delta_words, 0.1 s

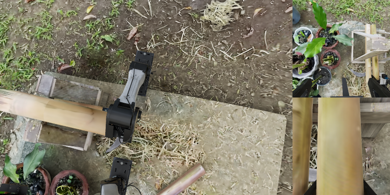R -155 1153 80, -51 86 5, 19 5 98, 55. L -401 667 -210, -46 88 10, 21 0 98, 94. Camera 1472, 0 99 15, 100 0 0

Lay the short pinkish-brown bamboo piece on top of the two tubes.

R right 1 away 3 tipaway 0 open 8 L right 0 open 1
